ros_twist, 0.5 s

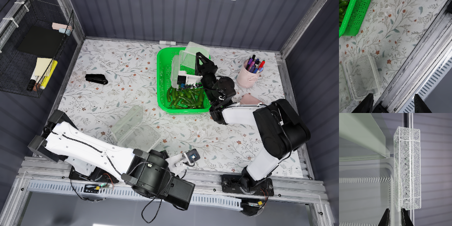R 419 -70 265, 89 40 24, -25 -2 97, 12. L 4 15 202, 46 -20 -87, -79 -53 -30, 49. Camera -158 12 854, 48 2 -88, 8 -100 2

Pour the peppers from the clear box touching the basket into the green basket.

right_twist: {linear: {x: -0.013, y: -0.019, z: -0.009}, angular: {x: 0.35, y: 0.42, z: 0.19}}
right_gripper: {position: 0.000}
left_twist: {linear: {x: 0.000, y: 0.000, z: 0.000}, angular: {x: 0.00, y: 0.00, z: 0.00}}
left_gripper: {position: 0.050}
